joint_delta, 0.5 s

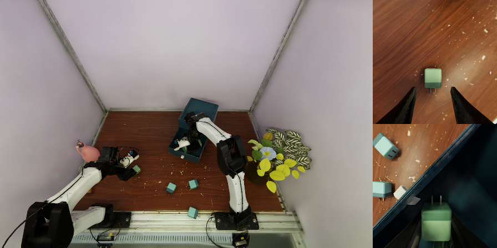R joints 26 121 102 -71 -20 -86, 343 -67 99, -14 31 -94, 92 39 -1, 40. L joints -4 65 32 -33 17 36, 235 242 66, 35 -32 -88, -67 -74 1, 64. Camera -113 -58 898, 63 0 -77, 1 -100 1

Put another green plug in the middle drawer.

R501491549418499503515 L501505504509501501501
